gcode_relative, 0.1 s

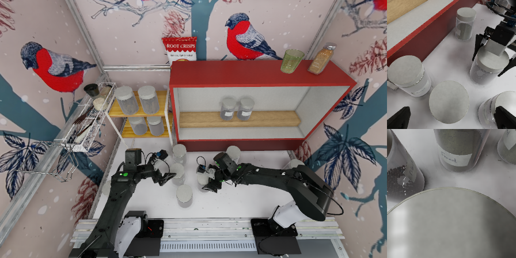R 205 4 75, 10 65 -75, 98 -18 -2, 80. L 226 179 193, 43 -74 -51, -86 -51 1, 92. Camera -123 66 883, 65 0 -76, -1 -100 0

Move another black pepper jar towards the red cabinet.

T1 G91 G1 X-0.3 Y-0.2 Z-0.7 A0.0 B0.0 C0.0 S73.8
